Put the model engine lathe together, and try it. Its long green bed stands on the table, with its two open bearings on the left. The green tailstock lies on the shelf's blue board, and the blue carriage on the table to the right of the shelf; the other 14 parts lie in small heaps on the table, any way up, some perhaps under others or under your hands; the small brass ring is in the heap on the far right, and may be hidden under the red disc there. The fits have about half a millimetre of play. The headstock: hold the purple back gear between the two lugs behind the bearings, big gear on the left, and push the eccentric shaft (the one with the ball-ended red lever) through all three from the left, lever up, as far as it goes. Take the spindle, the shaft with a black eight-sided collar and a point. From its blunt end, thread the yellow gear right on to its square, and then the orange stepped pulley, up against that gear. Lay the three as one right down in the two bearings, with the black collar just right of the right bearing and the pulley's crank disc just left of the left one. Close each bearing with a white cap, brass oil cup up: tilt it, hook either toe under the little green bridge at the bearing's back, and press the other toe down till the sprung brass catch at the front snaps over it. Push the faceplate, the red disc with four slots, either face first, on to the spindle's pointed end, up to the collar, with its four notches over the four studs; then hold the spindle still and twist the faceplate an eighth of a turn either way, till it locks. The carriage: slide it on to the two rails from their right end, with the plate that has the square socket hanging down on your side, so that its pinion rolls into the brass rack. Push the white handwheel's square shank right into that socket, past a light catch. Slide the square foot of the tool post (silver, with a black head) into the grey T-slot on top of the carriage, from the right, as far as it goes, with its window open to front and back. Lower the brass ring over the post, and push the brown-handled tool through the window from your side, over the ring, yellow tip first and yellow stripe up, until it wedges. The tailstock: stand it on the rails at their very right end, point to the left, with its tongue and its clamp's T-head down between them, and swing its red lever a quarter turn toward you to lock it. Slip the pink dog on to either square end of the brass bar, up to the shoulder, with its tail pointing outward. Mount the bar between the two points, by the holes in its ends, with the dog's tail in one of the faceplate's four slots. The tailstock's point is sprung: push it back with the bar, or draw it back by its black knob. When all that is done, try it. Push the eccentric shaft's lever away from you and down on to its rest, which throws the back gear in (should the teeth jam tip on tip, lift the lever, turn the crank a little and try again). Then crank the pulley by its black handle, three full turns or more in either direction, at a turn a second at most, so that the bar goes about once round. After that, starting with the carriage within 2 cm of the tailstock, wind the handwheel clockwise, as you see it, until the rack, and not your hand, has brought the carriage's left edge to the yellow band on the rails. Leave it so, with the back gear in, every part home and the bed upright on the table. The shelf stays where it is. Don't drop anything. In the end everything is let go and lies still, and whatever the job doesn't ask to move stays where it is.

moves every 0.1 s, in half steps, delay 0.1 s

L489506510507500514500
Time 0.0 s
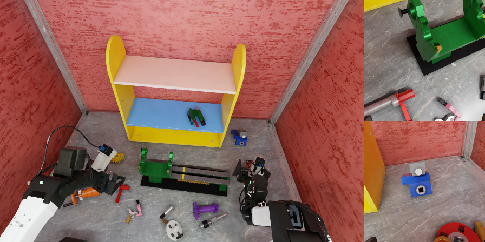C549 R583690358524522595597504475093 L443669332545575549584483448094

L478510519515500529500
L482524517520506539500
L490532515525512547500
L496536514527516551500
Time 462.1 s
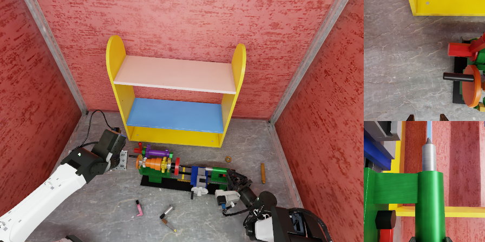C549 R553683343451505587498400505026 L442667348497582558600504499022

R503518499489502502490
R501518498489500502490
R499516497492500502490
R499514497492498502490
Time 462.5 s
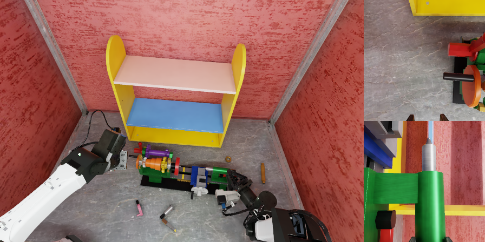C549 R554684343452507588498400507026 L442667348497582558600504499022

R497512498494498501490
R497512498494498501490
R495512497494496501490
R498512496494498501490
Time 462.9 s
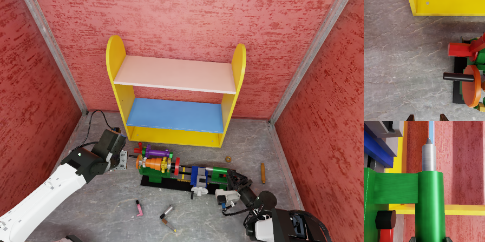C549 R554684343452507588498400507026 L442667348497582558600504499022

R498512496494498501490
R495512497494496501490
R495512497494498501490
R495510497494498501490
R497510498
R498510496
R498510496
R498510496
R498510496
R498510496
R498508496
R498508496
R498508496
R498508496
R499508497
R500504500497500501490
R502502501500500500490
R502502501500500500523
R502502501500500500523
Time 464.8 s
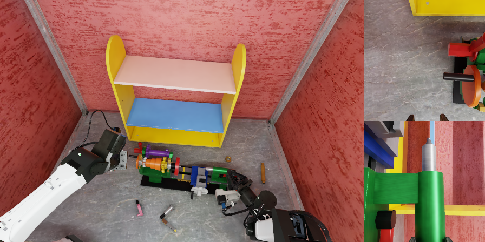C549 R554685343452508587499400508027 L442667348497582558600504499022

R502500501500500500520
R510482511509506497500
R513478513513508494500
R513476513515508495500
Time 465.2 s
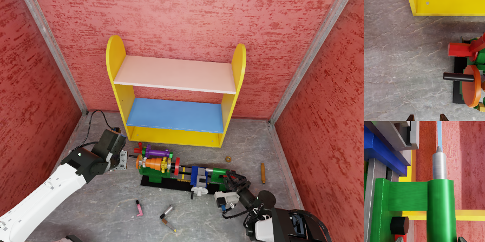C549 R552688342448512585501401514047 L442667348497582558600504499022

R513476513515508495500
R511478512512508496500
R510478511512506496500
R510478511510506495500
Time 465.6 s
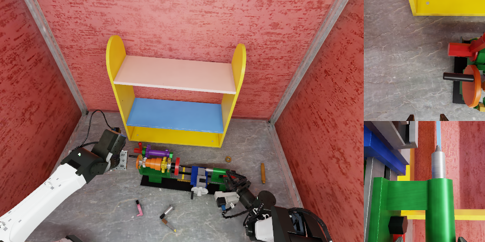C549 R552687342449511585500401513047 L442667348497582558600504499022

R511478509510506495500
R508480510509506497500
R506486509507504497500
hold
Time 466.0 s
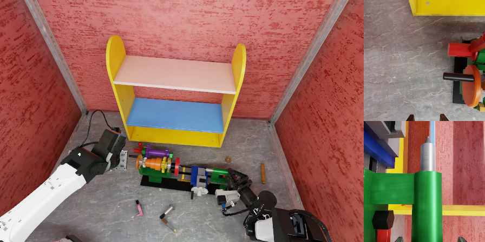C549 R554683344453506588498400506047 L442667348497582558600504499022

R494510494494496501500
R493512493493494503500
R493512493493494503500
R494512494493496503500
R492512495494496501500
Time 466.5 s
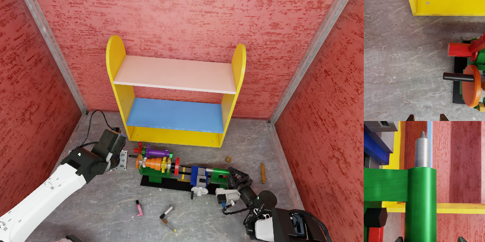C549 R554683344453506588498400506047 L442667348497582558600504499022

R493510496494496501500
R496508495
R498506496
hold
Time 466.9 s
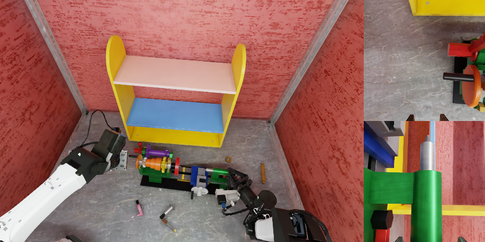C549 R554685343452508587498400508047 L442667348497582558600504499022

hold
hold
R493506488497490501500
R485514476494478501500
R512526477485486505500
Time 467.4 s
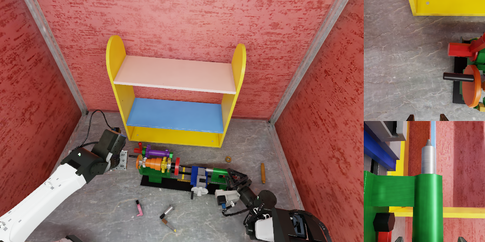C549 R553685342448508585499400509047 L442667348497582558600504499022

R544536483478498508500
R547534490478504508500
R553522499477508509500
R561508506479512510500
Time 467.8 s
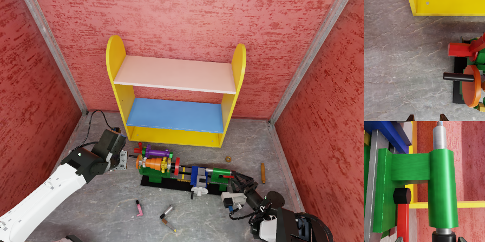C549 R560688341449513585503401517047 L442667348497582558600504499022

R572506510478516512500
R577512514474520514500
R584514518471526515500
R565514513474522512500
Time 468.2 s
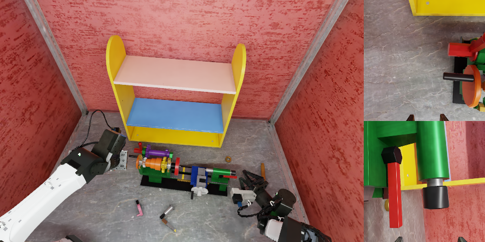C549 R573687343459518589511404525047 L442667348497582558600504499022

R555502526476520508500
R553492543475520503500
R556486550477522499500
R528496561471512498480
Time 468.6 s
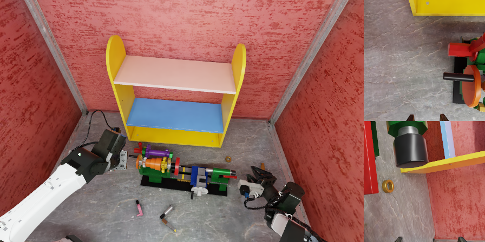C549 R581684349467525591515406531047 L442667348497582558600504499022

R496514566460502500480
R482524555461496501489
R486538541456498502500
R489548524449500505500
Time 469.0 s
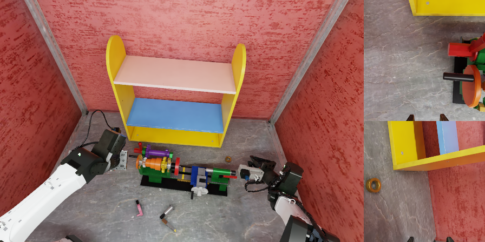C549 R580682358465537586514411544028 L442667348497582558600504499022

R485548516445498508500
R482546505442496508500
R483554482440496512500
R480560468438496512500
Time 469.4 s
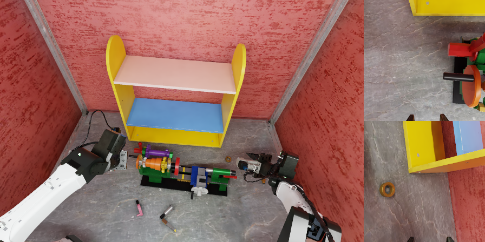C549 R578685362461553575516423562028 L442667348497582558600504499022

R481560452436498514500
R480558442435498513500
R486548429435500513500
R490540420434500514500
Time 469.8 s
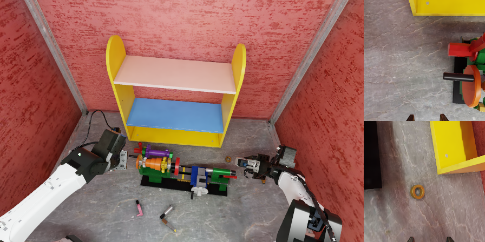C549 R576690356457568559520443580028 L442667348497582558600504499022

R492526409435502516500
R494514401434502517500
R495502404437502517500
R492494409439500518500
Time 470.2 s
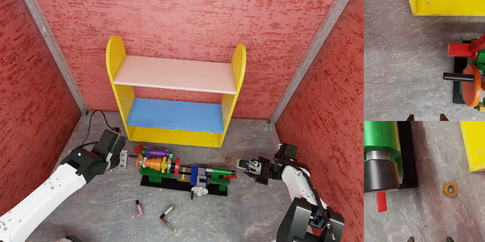C549 R575690347453578542524466591028 L442667348497582558600504499022

R475500427443490515500
R462506440444484514500
R466512452455486511500
R466516464464486508500
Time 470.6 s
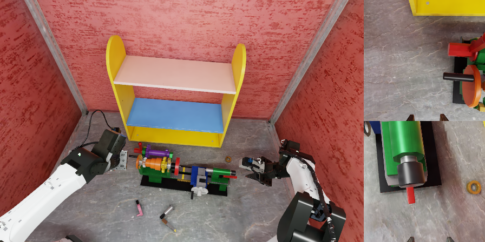C549 R573688342448582525522485596028 L442667348497582558600504499022

R471516472472488506500
R475514484478486505500
R477516488481488504500
R479514489481488504500
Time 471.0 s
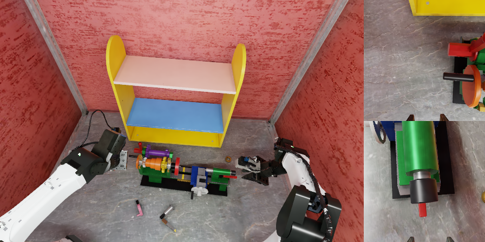C549 R570689342445582518518491598028 L442667348497582558600504499022

R479514489481488504500
R479514489482488503500
R483512486482490503500
R487510480482494503500
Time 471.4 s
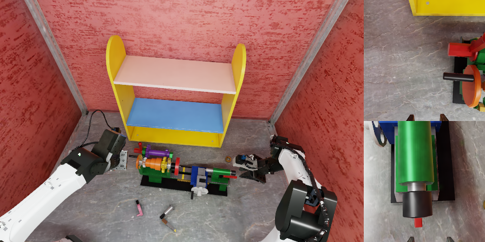C549 R568690343445582514514493599028 L442667348497582558600504499022

R491508480484496502500
R492508478484496502500
R492508478484496502500
R492508478484496502500
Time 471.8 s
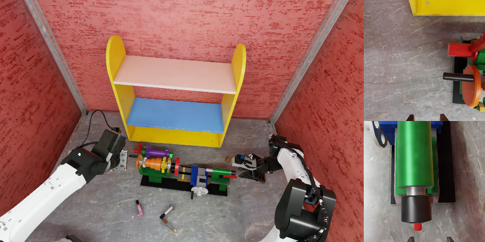C549 R568690343444582513513494599028 L442667348497582558600504499022

R494508480486496503500
R495506485489498502500
R498502489494498501500
R499500494
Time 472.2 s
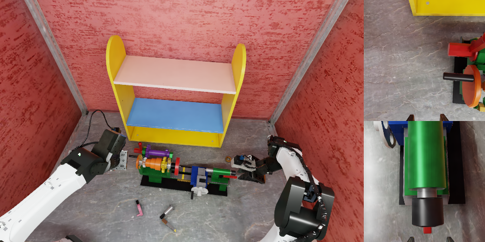C549 R567691341443582507512500599028 L442667348497582558600504499022

hold
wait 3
R493508503
R490516505
R487522506
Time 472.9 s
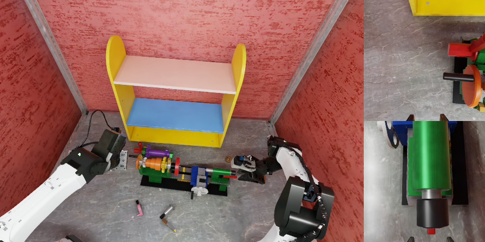C549 R566691341443582506510500599028 L442667348497582558600504499022

R488526504500500500500
R492526502
R493524500
R493526500
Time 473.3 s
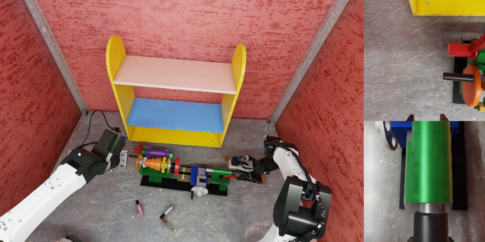C549 R565693341444582506509498600028 L442667348497582558600504499022

R491528499
R490528501
R494524501
R497518501
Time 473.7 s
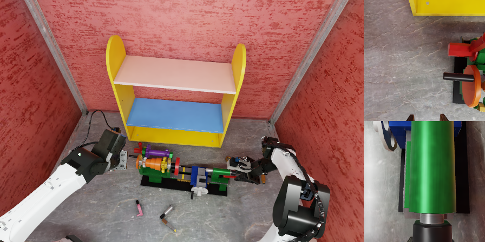C549 R563695341444583506509499600028 L442667348497582558600504499022

R498516499
R498514499
R499514497
R499514497
